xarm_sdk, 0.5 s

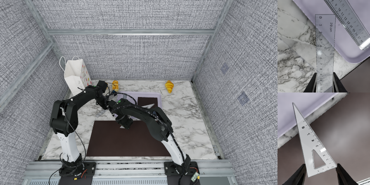R 254 38 52, -2 -3 -100, -59 -80 4, 54. L 398 178 69, 15 -17 -97, -71 -71 1, 27. Camera -126 -52 876, 64 0 -77, -1 -100 0
right.set_servo_cartesian([253.5, 38.0, 51.5, 177.9, -0.1, -36.4])
right.set_gripper_position(497)
left.set_servo_cartesian([397.8, 177.6, 69.4, 179.2, -13.0, -44.8])
left.set_gripper_position(244)

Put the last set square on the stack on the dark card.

right.set_servo_cartesian([380.7, -73.9, 78.0, 179.9, 0.1, -68.7])
right.set_gripper_position(386)
left.set_servo_cartesian([457.2, 87.3, 69.9, 179.2, -13.3, -13.2])
left.set_gripper_position(144)
